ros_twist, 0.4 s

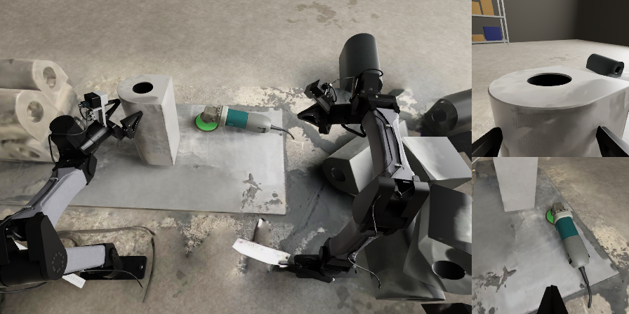R 400 -254 290, 37 78 -51, 90 -43 0, 0. L 414 282 308, 83 -55 -2, -55 -83 3, 92. Camera -107 -39 904, 51 -1 -86, -1 -100 1

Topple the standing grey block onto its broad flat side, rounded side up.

right_twist: {linear: {x: 0.000, y: 0.000, z: 0.000}, angular: {x: 0.00, y: 0.00, z: 0.00}}
right_gripper: {position: 0.000}
left_twist: {linear: {x: 0.055, y: 0.049, z: -0.006}, angular: {x: -0.02, y: 0.03, z: -0.44}}
left_gripper: {position: 0.092}
